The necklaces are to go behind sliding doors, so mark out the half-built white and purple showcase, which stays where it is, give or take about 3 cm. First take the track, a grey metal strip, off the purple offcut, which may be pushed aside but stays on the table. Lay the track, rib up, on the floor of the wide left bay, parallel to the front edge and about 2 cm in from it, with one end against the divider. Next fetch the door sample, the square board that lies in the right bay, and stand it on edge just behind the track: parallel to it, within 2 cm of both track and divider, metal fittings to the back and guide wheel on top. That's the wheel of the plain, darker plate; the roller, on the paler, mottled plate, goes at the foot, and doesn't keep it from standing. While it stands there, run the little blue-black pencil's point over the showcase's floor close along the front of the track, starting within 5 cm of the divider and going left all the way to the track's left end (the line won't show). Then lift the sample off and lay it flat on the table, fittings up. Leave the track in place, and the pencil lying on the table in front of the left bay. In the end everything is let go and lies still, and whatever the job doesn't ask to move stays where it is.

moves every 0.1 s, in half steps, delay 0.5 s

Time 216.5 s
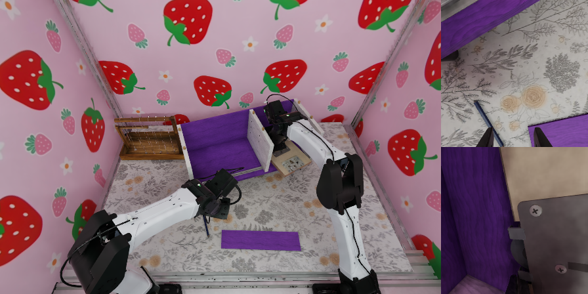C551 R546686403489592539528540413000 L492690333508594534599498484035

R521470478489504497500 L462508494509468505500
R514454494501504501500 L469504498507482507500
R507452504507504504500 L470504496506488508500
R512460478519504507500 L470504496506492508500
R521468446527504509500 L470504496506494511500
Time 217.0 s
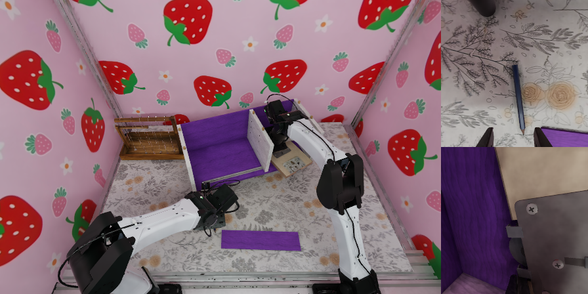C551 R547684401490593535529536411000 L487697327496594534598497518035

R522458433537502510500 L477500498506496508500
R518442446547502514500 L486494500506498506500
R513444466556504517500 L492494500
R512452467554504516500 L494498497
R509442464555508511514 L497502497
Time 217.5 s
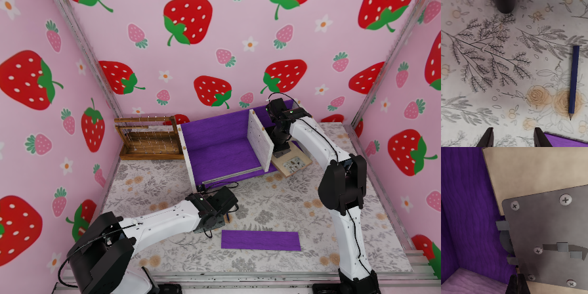C551 R549683396491594534528535411000 L485698327494594534597497525035

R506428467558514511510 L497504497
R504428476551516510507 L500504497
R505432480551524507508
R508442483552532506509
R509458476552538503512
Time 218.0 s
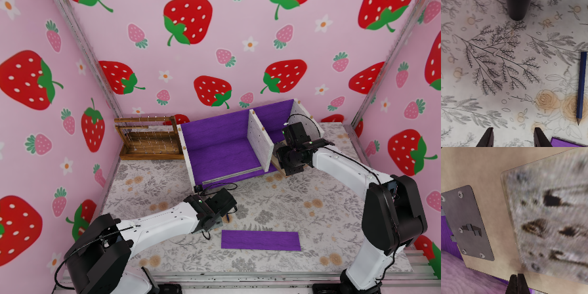C551 R556682376486585550526552419003 L483697327491592537596499527035

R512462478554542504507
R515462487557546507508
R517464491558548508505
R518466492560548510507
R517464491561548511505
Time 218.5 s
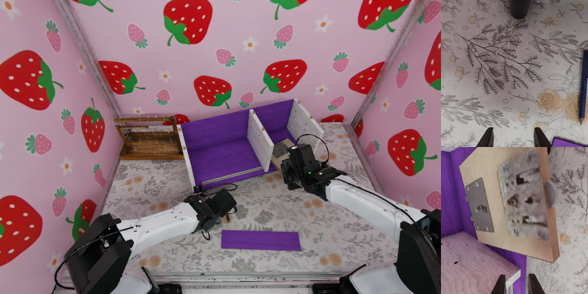C551 R556677366490572569521569431020 L482698327490592537596499527035

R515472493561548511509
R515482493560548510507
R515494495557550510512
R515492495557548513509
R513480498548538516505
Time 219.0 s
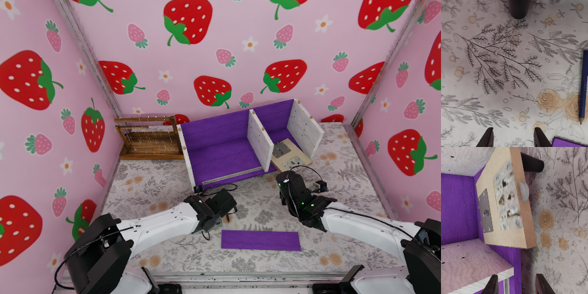C551 R556679359507551586512585448033 L482698327490592537596499527035

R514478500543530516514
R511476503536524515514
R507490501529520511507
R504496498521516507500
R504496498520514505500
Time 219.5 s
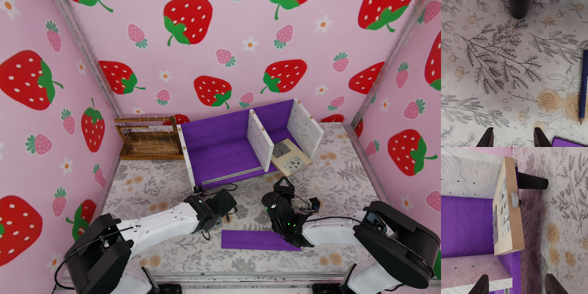C551 R556685357528524593506596473048 L482698327490592537596499527035

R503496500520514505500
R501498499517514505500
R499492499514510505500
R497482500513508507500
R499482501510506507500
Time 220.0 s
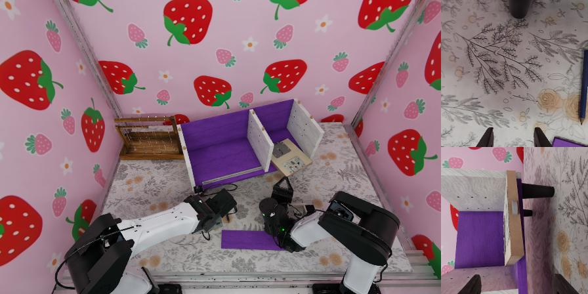C551 R556686358537512592500599487062 L482698327490592537596500527035

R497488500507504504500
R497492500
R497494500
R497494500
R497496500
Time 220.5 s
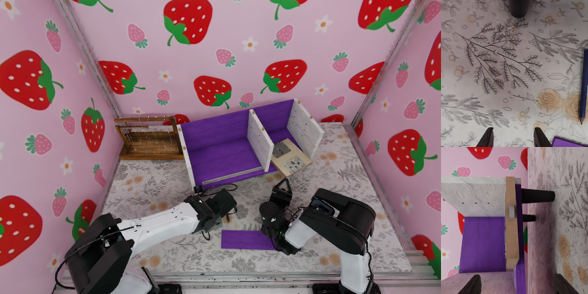C551 R557687358541507591499600493062 L483698327490592537596500527035

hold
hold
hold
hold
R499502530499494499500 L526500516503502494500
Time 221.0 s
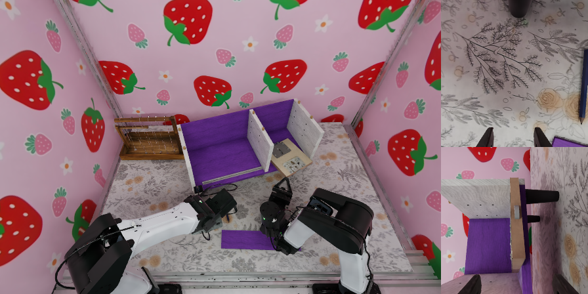C551 R557686358543505590498600495062 L483698327490592537596500527035

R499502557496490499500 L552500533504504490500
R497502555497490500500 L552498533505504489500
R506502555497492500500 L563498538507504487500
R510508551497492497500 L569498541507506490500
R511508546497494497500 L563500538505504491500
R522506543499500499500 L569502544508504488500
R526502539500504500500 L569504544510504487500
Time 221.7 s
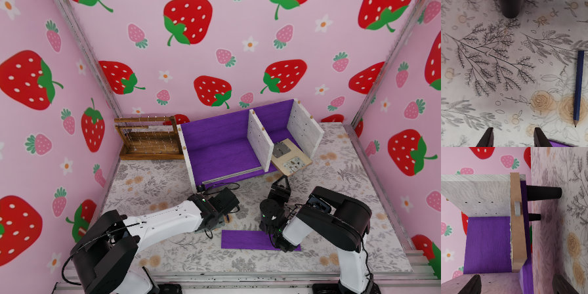C551 R556685362542505591497600496062 L486699329492593537597499526035

R526502533 L562504539508504488500
R519502524500502500482 L536522523506502494500
R507502513500498500482 L510540507500502500500
R500500508500498500468 L499542499
R502500507497498500478 L493542496
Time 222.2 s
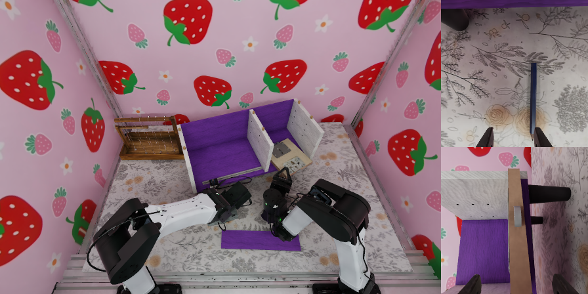C551 R559686370542506591498600494062 L498700336497592539597493523035

R502496507497498500466 L491530495497500503500
R503494506497498500477 L493524496
R506486506501498501486 L493518496499500501481
R504474507504498504485 L493516496499500501481
R516472480497504503485 L493514496499500501473
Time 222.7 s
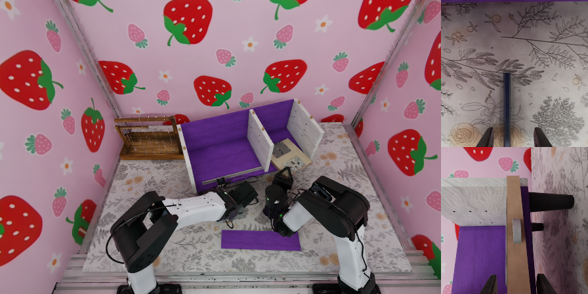C551 R562687373544506590498600494028 L503705339499591540597491522035

R527472451493508502490 L493512496499500501482
R534468430492508500490 L493514490496512507495
R539474421490508499490 L494516486493524510495
R539478421490508496490 L501496490496538507495
R541480423489506495490 L506478494497546503495
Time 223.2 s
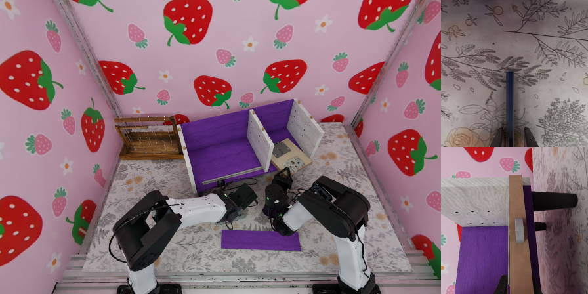C551 R561686373544505589497600495015 L503707339499592540597491522011

R540484420487502490490 L508470494499554501495
R540490420484498488490 L513462495503558497495
R533494419480488486490 L511468497504560496495
R526498420474480486490 L510476498504562496495
R510488429477468495490 L511482497504562498495
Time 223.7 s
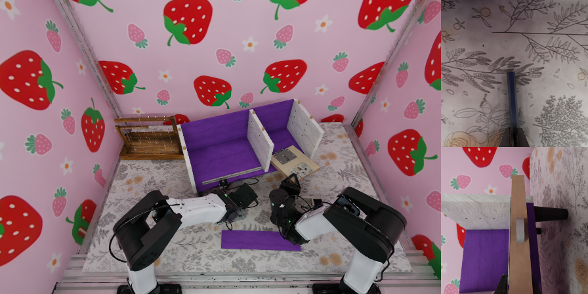C551 R566681362544511589501599487015 L504707339501592540599494512005

R493478441479460502490 L513484498506562497495
R476470452480456509490 L514482497506562494495
R465464464482452513490 L513480498506562494495
R461456471483454517490 L513480498506562494495
R457440476485454522490 L514480497507564493495
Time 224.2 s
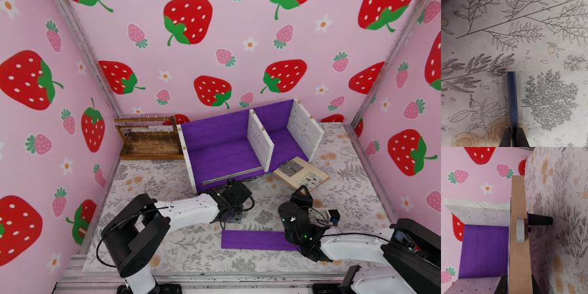C551 R570677347536518592508597477015 L505705337513593535597494478005

R454422479487454529490 L514480497507564493495
R456410480490454534490 L513480495507564493495
R463406481490456537490 L513480495506562494495
R463404481490456540490 L513480495504562493495
R460398484491458541490 L513480495504562493495
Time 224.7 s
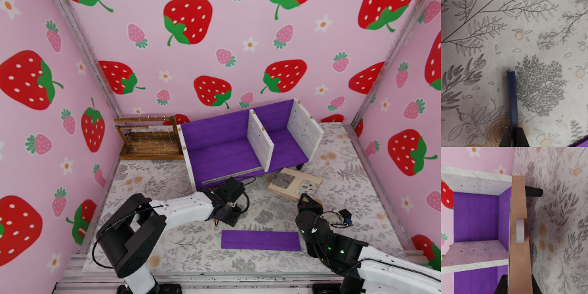C551 R565673337504535594514592465015 L506705335524593526582495443005

R456392486495458543490 L516480498504562493495
R453386491498456545490 L517482500504564493495
R452384496503456547490 L518486501504564493495
R450382500507456545490 L517496500503562494495
R446380501510454545490 L514504497503562494495
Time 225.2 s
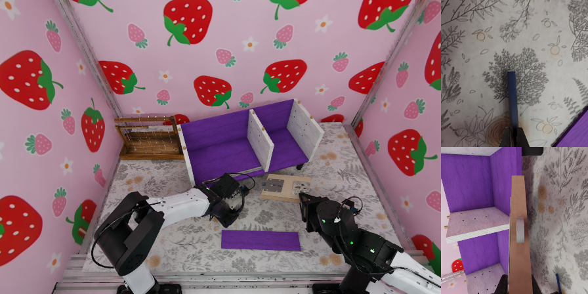C551 R561665334478547585511588454015 L506705334532593517559494420005

R448380500514452544490 L516512504503550494495
R450374500517452543490 L516514515501538493495
R453374500521450542490 L513512512500524494495
R456372497527450542490 L509510505497514494495
R460376495528448540490 L504506498498508496495
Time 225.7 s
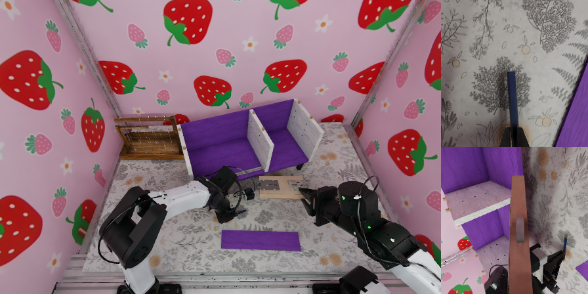C551 R558657333455553572504582442015 L508704335537593506527495404005

R464384491529448539490 L503506497496504496495
R466386490531448537490 L503506497496504496517
R468390484532448539490 L503506497496502496517
R470396480532446539490 L503478497505508486525
R474402478533446537490 L504446498515512476513
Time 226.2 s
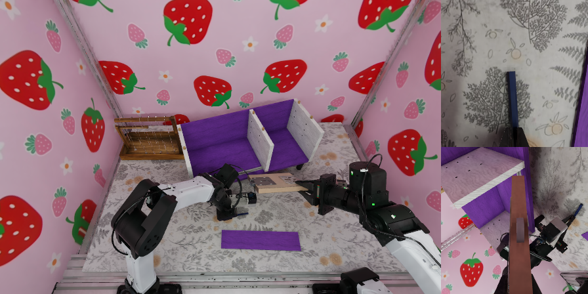C551 R554650335432548555500575434015 L510707336538593499509496401005

R475410474531446537490 L500422497523518467512
R477416469531448537490 L500400500531520458506
R478432476523456533490 L503394500536522454506
R483446486518464528490 L501398496537524452500
R487446488518472522490 L503402494536526454505
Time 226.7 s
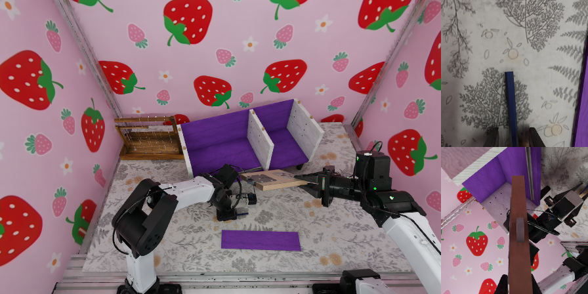C551 R552645336415536539500574432015 L509708335539592499507496400032

R493442485520480519490 L503402494537528452500
R494434480524482518490 L504398496537528452505
R494432478524484518490 L504398493540528452500
R494434478523484516490 L505396491540528452505
R492434479523484516490 L504396490540530452500
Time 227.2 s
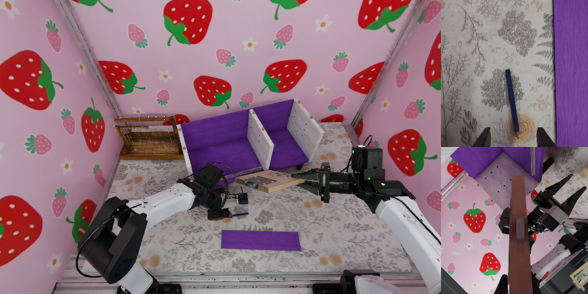C551 R550645337407526525502573431015 L506693334556582509499512401041

R492440479519484515490 L503394491540530452505
R492452479514486514490 L503394491540530452500
R495470482507490510490 L504392487541530454500
R497488489502492507490 L502392486543532452500
R497498494496496504490 L502390486543532452505
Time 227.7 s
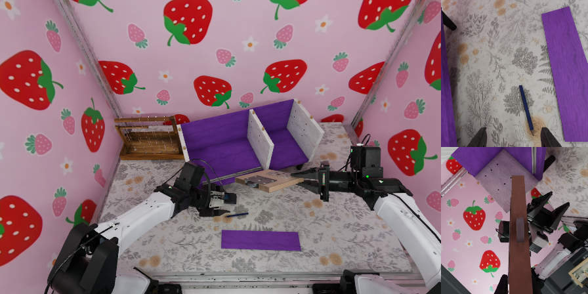C551 R550644337406524523502574433015 L504678334575564516492533406048

R500504500 L501390487543530452505
R500508503 L501394487541530457505
R500508503 L500400486539526459500
R500508503 L497412486533524465500
R500508503 L498434484525518474500
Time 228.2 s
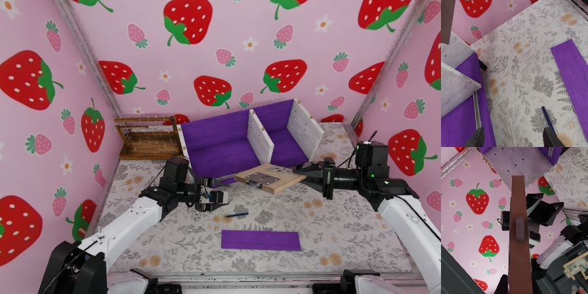C551 R549636334403516519502580441015 L504661335591537516492555417054

R500508503 L497444486521516478500
R500508503 L495454487517514483500
R500508503 L494460489515512484500
R501506501 L494466492514510486500
R501506501 L494470492512510487500
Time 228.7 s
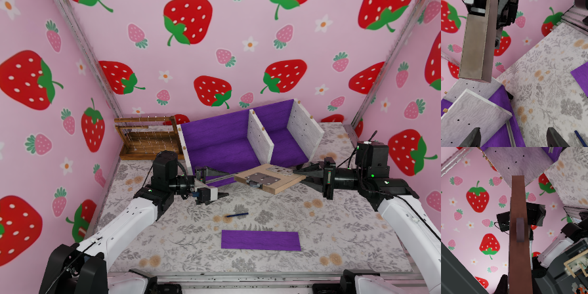C551 R549636334403515518501580440015 L504649335598516511496570429058

R501506501 L494470494511510488500
R501506501 L494470494511508488500
R500504500 L496476493510508490500
R500504500 L494482492507506493500
R500504500 L493488493504504496500
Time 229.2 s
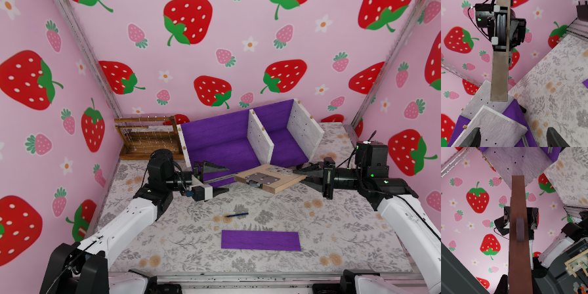C551 R549637335403516518501579439015 L504642335600506506499577436058

R500504500 L493492493
R500504500 L494496494
R500504500 L494496494
L496498496
L496498496
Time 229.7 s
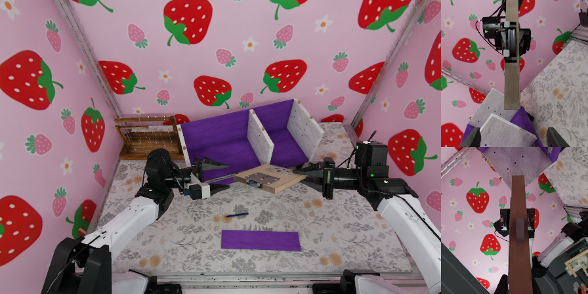C551 R549637335403516518501579439015 L504638335600501503501579439058

L498498496
L499496499
L499496499
L499496499
L500496500
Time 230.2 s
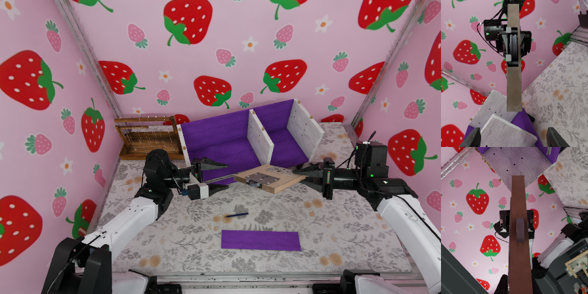C551 R549637335403516519501579439015 L503638334600500502501580440058

L501496499
hold
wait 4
L524488501503506491500
L545478502504512482500
L562492507500512483500
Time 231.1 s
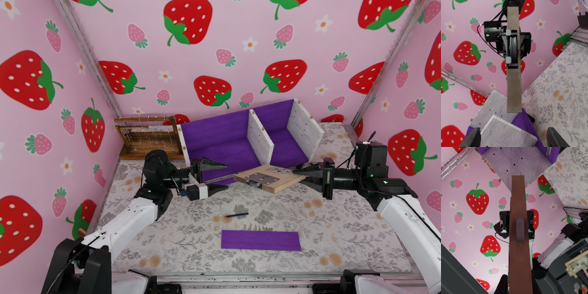C551 R549637335403516519501579439015 L503638334600500502501580440058

L567510514494508489500
L559496501498506493500
L556480493503508494500
L537476496506504494481
L520484505504500496482
L509498514501496499490
L506502514
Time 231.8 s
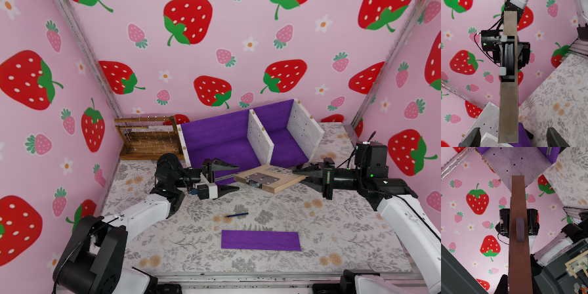C551 R549637335403516519501579439015 L513639333600494493500578437058

L505502515
L505502515
L505500513500498500477
L503498508501498499477
L502498504501498499488
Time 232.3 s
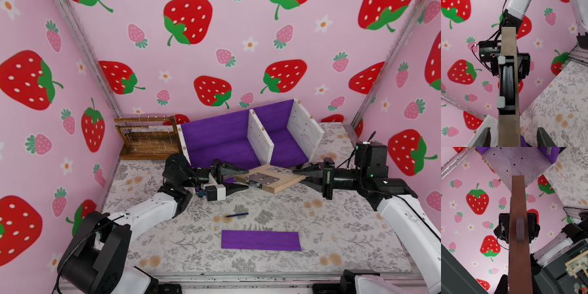C551 R549637335403516519501579439015 L517636331599492489499580439041

hold
hold
hold
L500500497500502500481
L500502497500502500481
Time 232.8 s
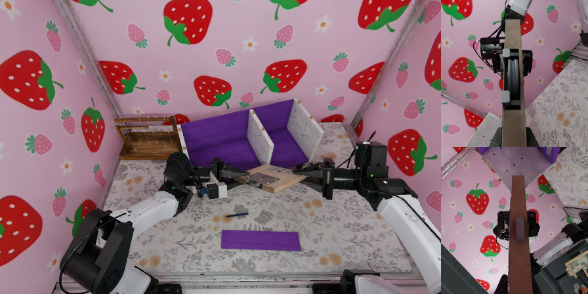C551 R549637335403516519501579439015 L518636333599492491500579439018

L501500499500502500486
L501500499500500500486
L500500497500500500486
R501504501 L499496499501500499490
R501508501497502497490 L499490499504500498490
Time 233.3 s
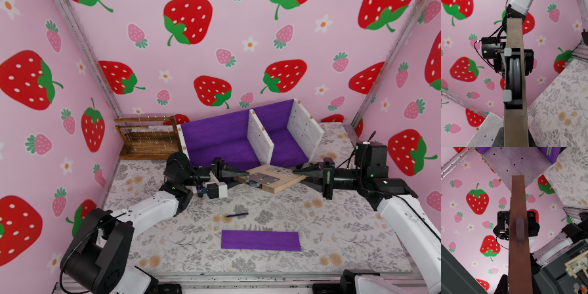C551 R549637335403516519501579439015 L518636333599492491501579439015

R502516504494504497514 L499480499508500497490
R503522506491506495508 L497472497513498493490
R511522505491506495528 L497472497513498493490
R520524505490506493519 L497468497515498493490
R542520499490504493522 L497468497515498493490
R562514493490502493511 L497468497515498493490
R562520484497494492505 L496482504501492501490
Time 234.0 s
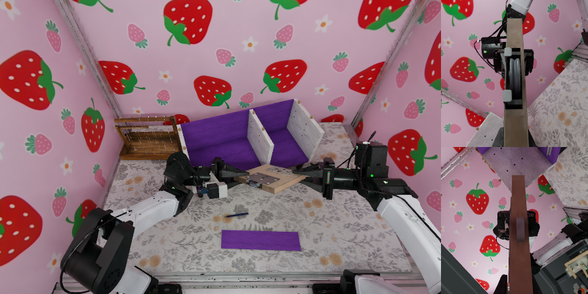C551 R549637335403516519501579439020 L518637333599492491501579439015

R550534465503484491500 L493496513489488509490
R512550456515474490500 L491508521475484518490
R488552458528468488500 L488510524471480519490
R471552467536466488500 L485492522472478520490
R464552477539466485500 L478478520474476519490
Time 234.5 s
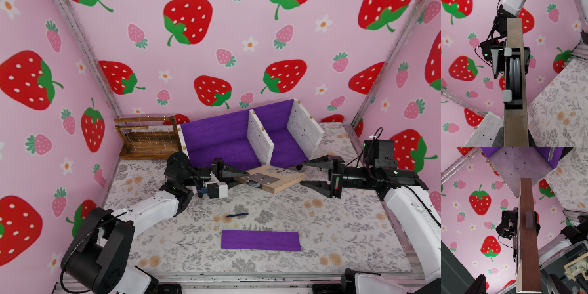C551 R557636337404517522501581442053 L518637333599493491500579438015

R463562484536468485500 L475466518476476519490
R464574494536472482500 L475460515476478519490
R467580499535472481495 L476464513476478519490
R468580502536474479495 L476466510475478520490
R470580505539474479500 L475468509474478519490
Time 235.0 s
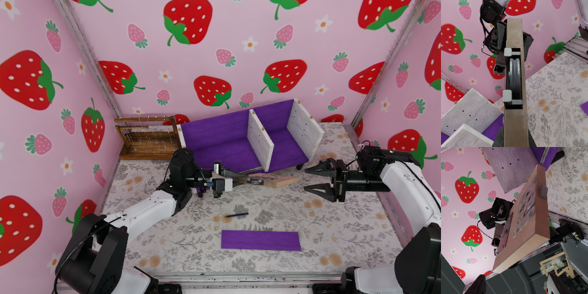C551 R557642333402518512512590459053 L518644337600506501497562422015

R469586504538474478500 L475464509474480519490
R470584505540474478500 L475460509474480516490
R468584505540474478500 L476458508474482516490
R469584506540476478500 L479466510471482516490
R469584506542476479500 L481474515466482518490
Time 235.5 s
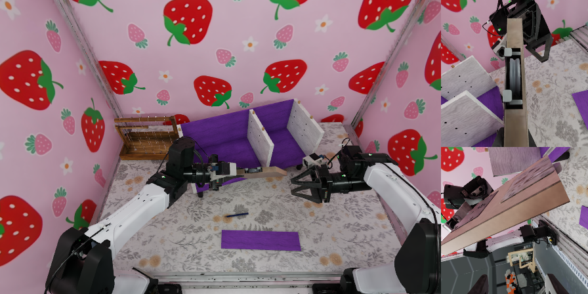C551 R549649332402521500521597490049 L514643342596523514503544410015

R469584506542476479495 L481490523462482519490
R469584506543476478495 L478500529458480521490
R469586506543476478500 L477504536458480521490
R470586508543478478500 L477502539457482522490
R476582508538480478500 L487488551469486512490
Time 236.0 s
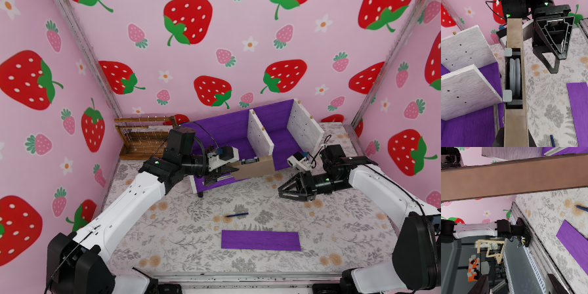C551 R541658332404528491525594524049 L511640345588542522511527404015

R480578506532484478500 L496474560482492505490
R483574506528486480500 L502464565490496499490
R492566503519490480500 L505462547496500496490
R486572503522488480500 L503464547501500493490
R480578503529484478500 L498468548503498491490
